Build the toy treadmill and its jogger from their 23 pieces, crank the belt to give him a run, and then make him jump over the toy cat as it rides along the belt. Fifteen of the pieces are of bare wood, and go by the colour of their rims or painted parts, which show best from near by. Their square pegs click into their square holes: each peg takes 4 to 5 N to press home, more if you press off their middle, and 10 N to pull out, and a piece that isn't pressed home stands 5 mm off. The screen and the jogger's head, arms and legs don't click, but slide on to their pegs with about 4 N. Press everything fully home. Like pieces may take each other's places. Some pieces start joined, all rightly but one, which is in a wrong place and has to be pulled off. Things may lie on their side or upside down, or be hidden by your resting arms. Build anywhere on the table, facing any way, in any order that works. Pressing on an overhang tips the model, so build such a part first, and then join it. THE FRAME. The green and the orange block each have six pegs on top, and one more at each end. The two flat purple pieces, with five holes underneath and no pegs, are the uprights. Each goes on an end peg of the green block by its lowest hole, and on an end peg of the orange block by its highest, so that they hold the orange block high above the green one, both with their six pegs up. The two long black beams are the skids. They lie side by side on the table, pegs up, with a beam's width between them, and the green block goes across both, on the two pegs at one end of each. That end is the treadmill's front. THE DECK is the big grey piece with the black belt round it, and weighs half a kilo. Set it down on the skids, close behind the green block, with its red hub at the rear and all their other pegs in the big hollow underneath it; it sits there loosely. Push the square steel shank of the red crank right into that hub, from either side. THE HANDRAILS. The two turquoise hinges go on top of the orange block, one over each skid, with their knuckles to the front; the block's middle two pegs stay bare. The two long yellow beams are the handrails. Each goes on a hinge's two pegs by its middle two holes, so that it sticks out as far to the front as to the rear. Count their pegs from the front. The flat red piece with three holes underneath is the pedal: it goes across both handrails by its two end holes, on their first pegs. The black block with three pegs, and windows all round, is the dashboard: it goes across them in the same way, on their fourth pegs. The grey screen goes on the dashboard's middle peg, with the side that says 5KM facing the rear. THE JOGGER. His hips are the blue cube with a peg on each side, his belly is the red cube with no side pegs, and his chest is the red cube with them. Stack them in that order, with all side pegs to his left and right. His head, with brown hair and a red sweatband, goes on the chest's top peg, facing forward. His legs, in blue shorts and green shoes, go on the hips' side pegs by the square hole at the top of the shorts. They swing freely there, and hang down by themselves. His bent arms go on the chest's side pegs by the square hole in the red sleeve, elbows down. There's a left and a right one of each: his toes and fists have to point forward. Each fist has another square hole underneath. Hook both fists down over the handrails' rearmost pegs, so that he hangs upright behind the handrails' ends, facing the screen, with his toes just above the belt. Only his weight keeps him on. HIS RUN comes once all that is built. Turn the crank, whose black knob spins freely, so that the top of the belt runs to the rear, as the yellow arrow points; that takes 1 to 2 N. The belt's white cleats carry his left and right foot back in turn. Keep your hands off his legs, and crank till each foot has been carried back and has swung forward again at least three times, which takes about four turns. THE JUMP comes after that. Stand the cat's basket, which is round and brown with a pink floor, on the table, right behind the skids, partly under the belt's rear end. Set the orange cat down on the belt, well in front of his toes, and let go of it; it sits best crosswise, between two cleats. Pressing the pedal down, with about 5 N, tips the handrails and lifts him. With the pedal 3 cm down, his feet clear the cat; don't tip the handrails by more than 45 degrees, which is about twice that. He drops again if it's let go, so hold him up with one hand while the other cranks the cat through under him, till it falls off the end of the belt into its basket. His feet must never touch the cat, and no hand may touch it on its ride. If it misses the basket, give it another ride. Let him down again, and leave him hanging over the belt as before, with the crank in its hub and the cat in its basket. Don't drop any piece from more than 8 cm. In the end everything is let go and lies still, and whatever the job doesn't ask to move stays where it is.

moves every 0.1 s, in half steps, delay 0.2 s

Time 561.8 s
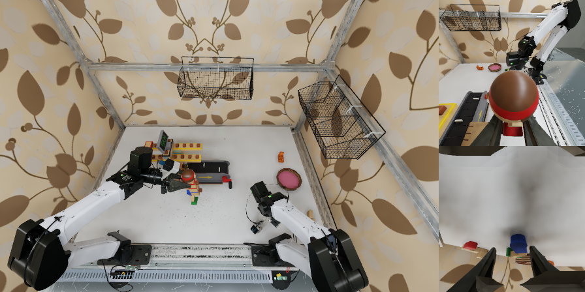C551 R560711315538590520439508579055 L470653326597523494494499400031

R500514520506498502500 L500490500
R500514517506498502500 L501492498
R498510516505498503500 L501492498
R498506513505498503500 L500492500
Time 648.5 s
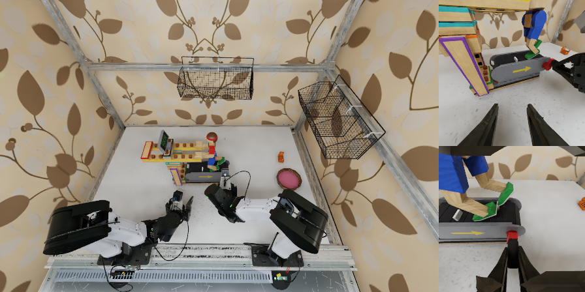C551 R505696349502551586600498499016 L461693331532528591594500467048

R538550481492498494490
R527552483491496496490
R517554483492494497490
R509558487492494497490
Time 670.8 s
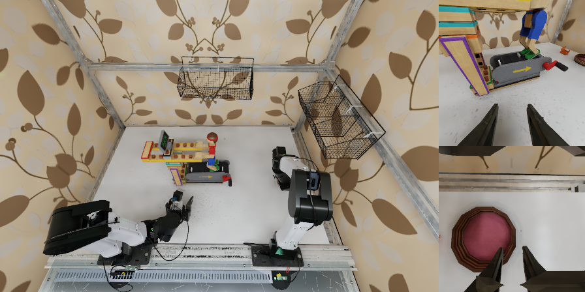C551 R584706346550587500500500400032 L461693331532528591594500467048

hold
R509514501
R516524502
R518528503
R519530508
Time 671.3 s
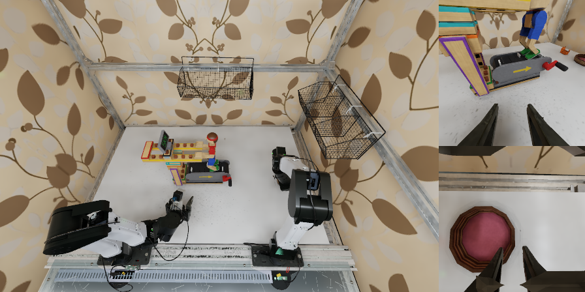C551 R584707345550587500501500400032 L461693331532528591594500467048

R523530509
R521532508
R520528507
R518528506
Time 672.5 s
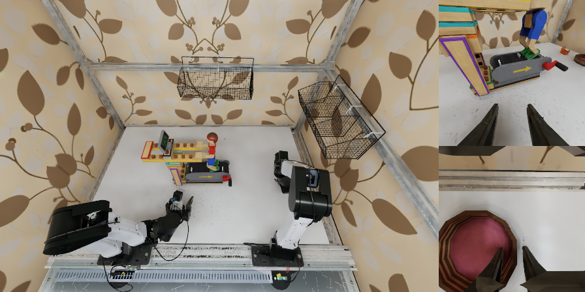C551 R587713346550586502501501400022 L461693331532528591594500467048

R507514500497498500492
R507514500497498500492
R507514500497498500492
R507514500
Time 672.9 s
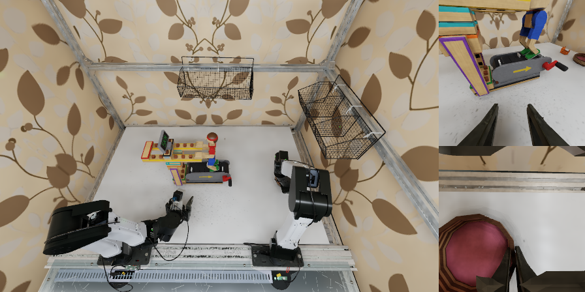C551 R588713347551586502502501400009 L461693331532528591594500467048

R506514499
R506514499
R507514500
R506514499
R506514499
R506514499
R506514499
R507514500
R506514499
R505514496
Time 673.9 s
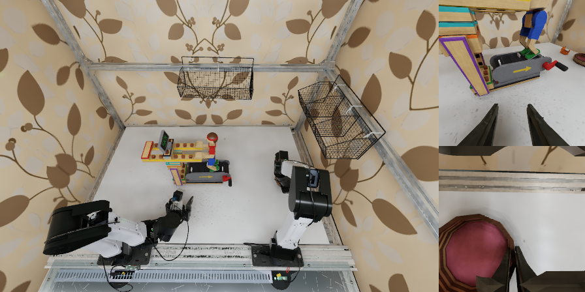C551 R588713347551586502502501400009 L461693331532528591594500467048

R505488496
R506462499
R506418499
R505374503
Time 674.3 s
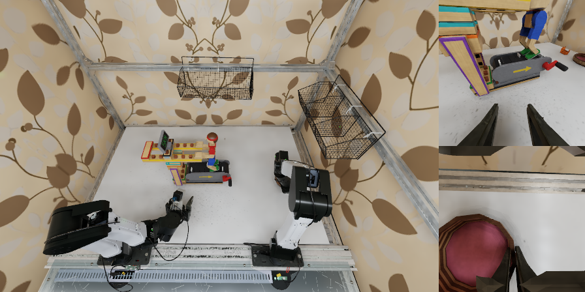C551 R588713346551586501503499400009 L461693331532528591594500467048

R500370514506498502492
R491392513504494501492
R456442517497476505492
R425474530493460507492
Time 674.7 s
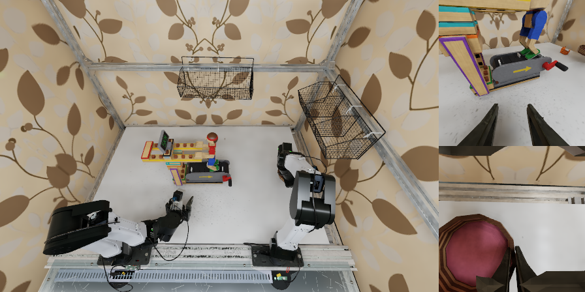C551 R589697349551586503503502400009 L461693331532528591594500467048

R385490555496442509492
R363494572501430513492
R356502572501424513492
R357510570501422513492
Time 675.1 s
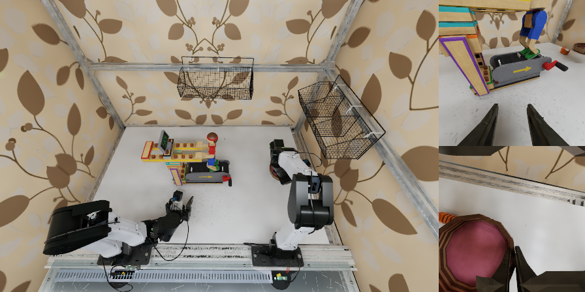C551 R574696352547588510528496404009 L461693331532528591594500467048

R374516563502420514492
R388516558502418514492
R416514553504416512492
R431514549505412511492
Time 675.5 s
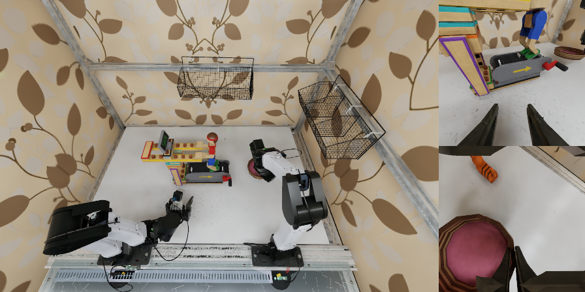C551 R556699358536590522560496420009 L461693331532528591594500467048

R454508551510410507492
R468500556517408504492
R480488559524406500492
R488476565533406499492
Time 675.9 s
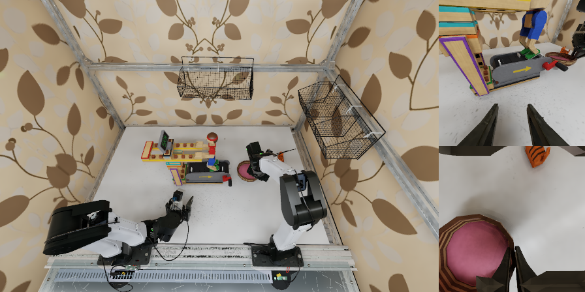C551 R547706362520593531589496455009 L461693331532528591594500467048

R485490563534424497492
R481510558533442499492
R477504550528464503492
R480494545521478505492
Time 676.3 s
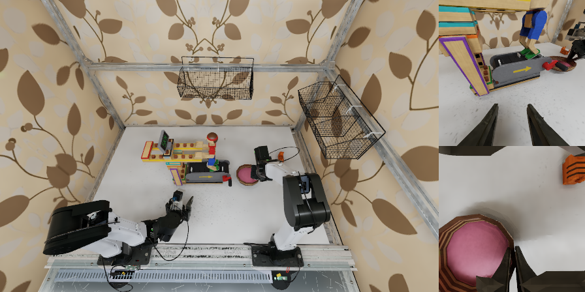C551 R549710365508591541599496489009 L461693331532528591594500467048

R484480543518488506492
R487480535515492506492
R489482529513494506492
R490484527513494506492
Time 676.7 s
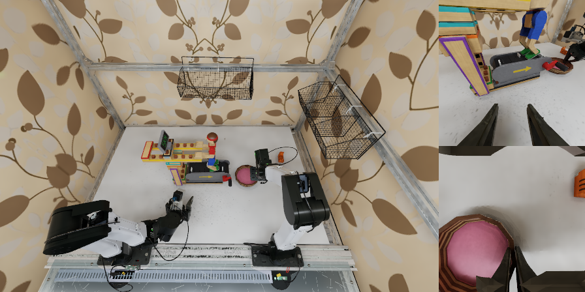C551 R548711367506589545600495497009 L461693331532528591594500467048

R490484525510496507492
R490484525510496507492
R491484523510498507492
R491486523510498507492
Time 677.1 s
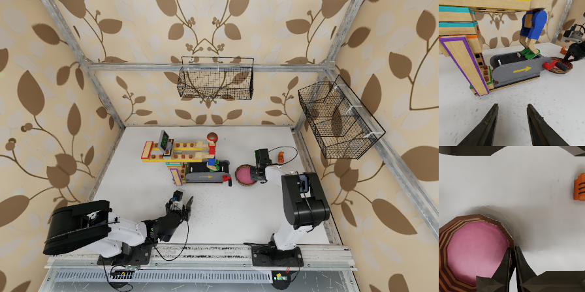C551 R548711367505589546600495498009 L461693331532528591594500467048

R491484523510498507492
R491484523510496507492
R491484523510496507492
R491486523510498507492
R491484523510498507492
R491484523510498507492
R491486523510498507492
R491486523510498507492
R491484523510498507492
R491486523510498507492
R491486523510498507492
R491486523510498507492
R491484523510498507492
R491484523510498507492
R492486521508498506492
R493486520508498506492
R493486520508498506492
R493486520508498506492
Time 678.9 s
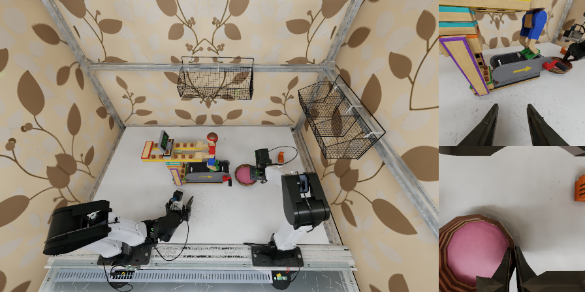C551 R547711368504588547600496498009 L461693331532528591594500467048

R493486520509498504492
R493488520509498504492
R494488518508498503492
R497490515505498503492
R496492512
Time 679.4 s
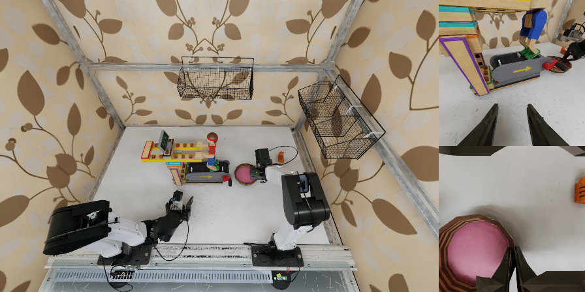C551 R547710369503587548600497498009 L461693331532528591594500467048

R496492512
R496492512
R496492512
R482504512503502502492
R467518511502504501492
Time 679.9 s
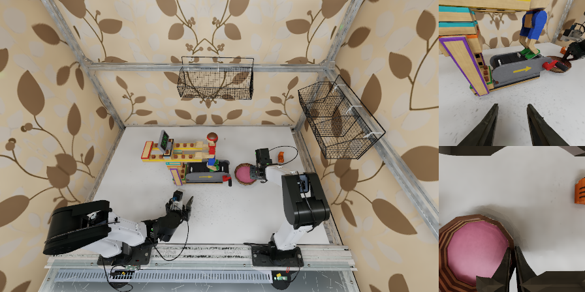C551 R547711369503588548600498498009 L461693331532528591594500467048

R459516510
R454504509
R459498505
R462498505
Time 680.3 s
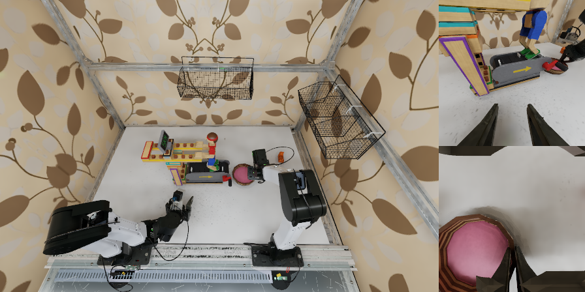C551 R542713369502588548600499498009 L461693331532528591594500467048

R475498504
R476498503
R477498501
R474498501
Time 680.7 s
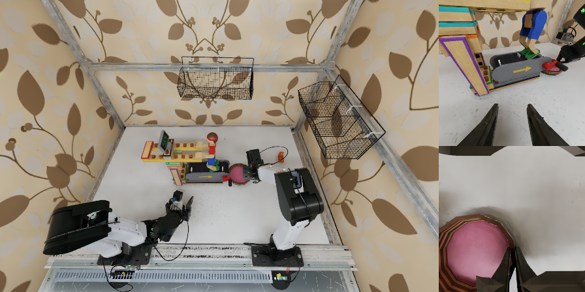C551 R538713370502587549600499498009 L461693331532528591594500467048

R480498500
R483498500
R483498500
R480498500
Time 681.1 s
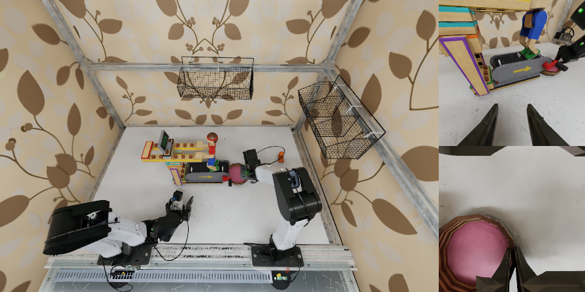C551 R535713370502587549600499498009 L461693331532528591594500467048

R477498501
R486498500
R490498500
R496498499500504497518
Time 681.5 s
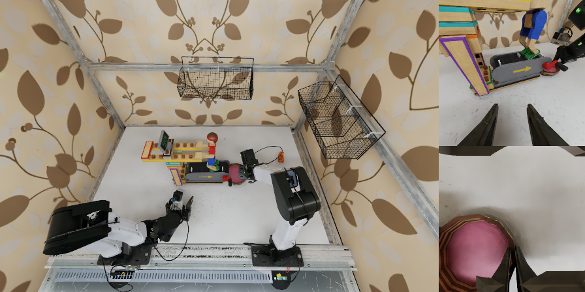C551 R533713370502587549600499498009 L461693331532528591594500467048

R496498499500502497518
R496498499500502497514
hold
R497498500
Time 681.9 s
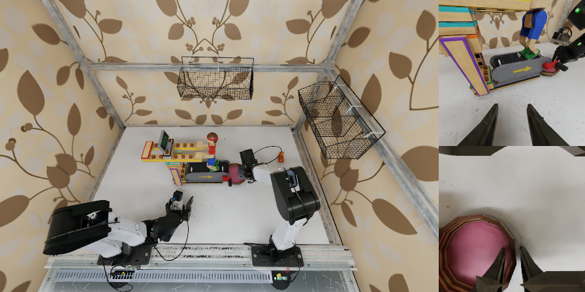C551 R533713370502587549600499498025 L461693331532528591594500467048

hold
R496498499
hold
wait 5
R504502498
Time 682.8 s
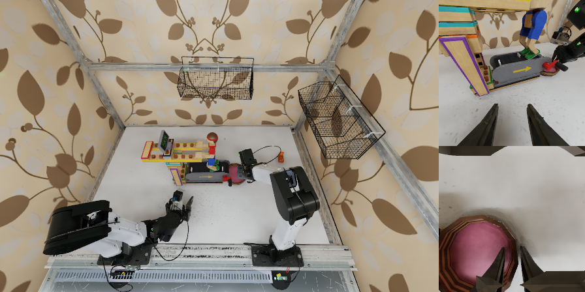C551 R532713370502587549600499498025 L461693331532528591594500467048

hold
hold
hold
hold
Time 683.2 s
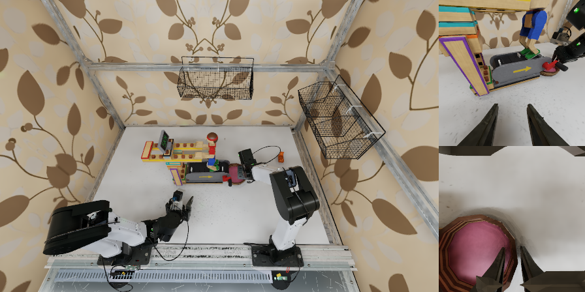C551 R532713370504587549600498497025 L461693331532528591594500467048

R499476487
R497454476
R499438474503500502500
R500426480509500504500
R522438518525502506500
R540458551539504508500
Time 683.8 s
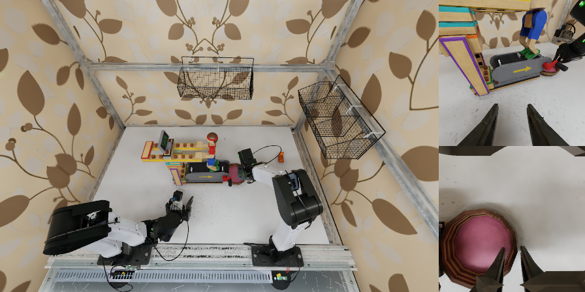C551 R532708367503588548600498497025 L461693331532528591594500467048

R565466574551506507500
R581462590563506505500
R587450589569502503500
R588444583572498499500
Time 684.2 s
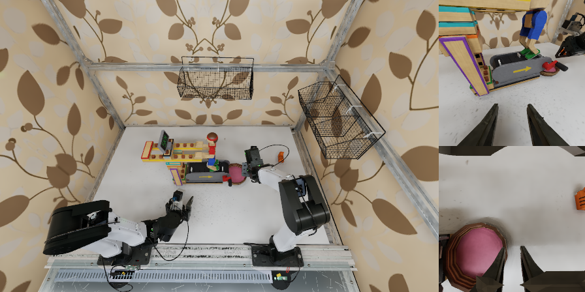C551 R541704374505578563600501491025 L461693331532528591594500467048

R597458560564496496500
R602466543557494492500
R607482519549492490500
R608494501540490489500
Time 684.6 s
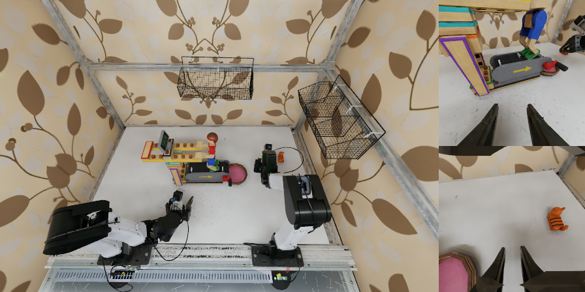C551 R556702382509561579599504486025 L461693331532528591594500467048

R606506482535488488527
R601512471531486488527
R562508502525484489514
R524498539523482489500
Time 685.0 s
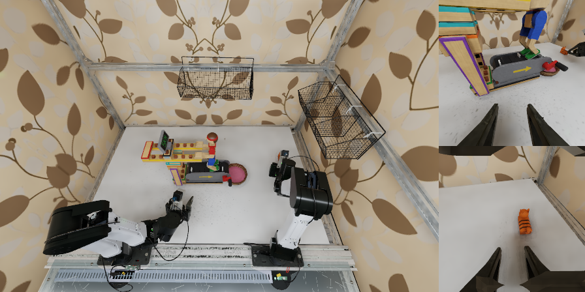C551 R580709379514550585598503482052 L461693331532528591594500467048

R492478549521480491500
R488468538520484492500
R488468516516488494500
R489476509511490495500
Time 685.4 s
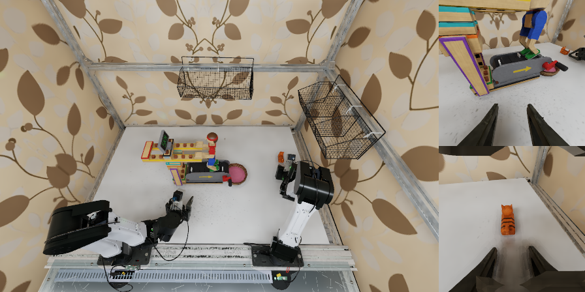C551 R585712382513545588599502485052 L461693331532528591594500467048

R488482506511490495500
R489482505508490496500
R489484505508490496500
R490486503508492496500
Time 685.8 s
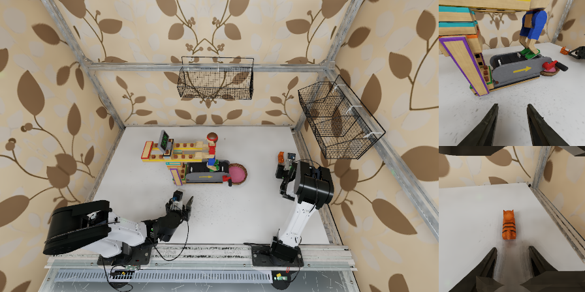C551 R585711383512544589599501486052 L461693331532528591594500467048

R490484503508492496500
R490486503508492496500
R490486503507492497500
R490486503507492497500
R490486503507492497500
R490486503507492497500
R490486503507492497500
R493488503507494497500
R494490501504496498500
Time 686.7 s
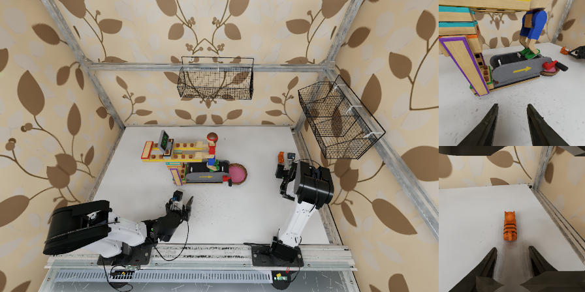C551 R585711383511543590599501487052 L461693331532528591594500467048

R498496499
hold
hold
hold
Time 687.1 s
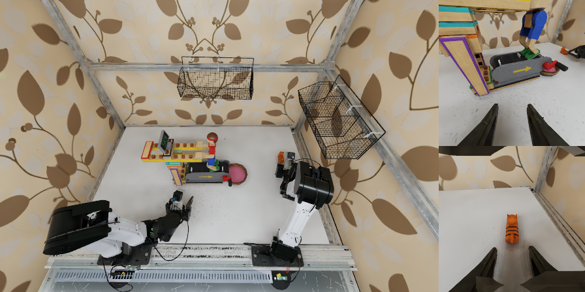C551 R584709384509541591599500489052 L461693331532528591594500467048

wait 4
R502506514
R504512530
R505516541
R503514534
R502512528
R503510524
R503512527
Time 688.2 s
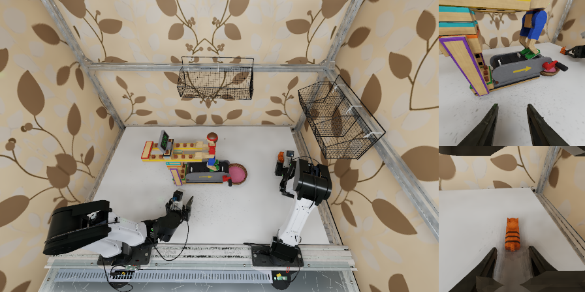C551 R584711388509540591600500490052 L461693331532528591594500467048

R503514524
R504516522
R502518521
R505518521
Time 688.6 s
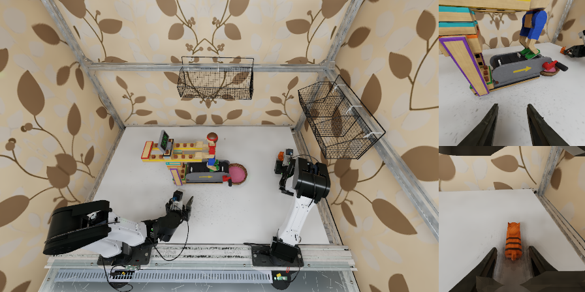C551 R584711391508539592600500491052 L461693331532528591594500467048

R503516517
R503514510
R501514506
R502514504496504502500
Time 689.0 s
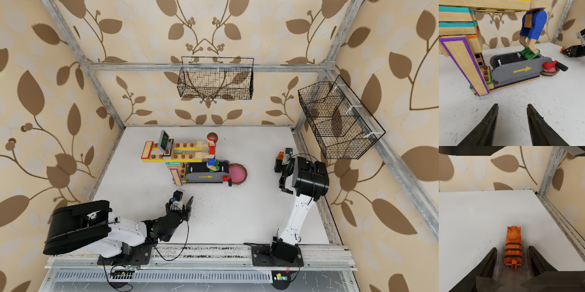C551 R585712394508539592600500492052 L461693331532528591594500467048

R502514504496504502500
R502514504496504502500
R502514504
R502512504
R502510504
R502506504
R502506504
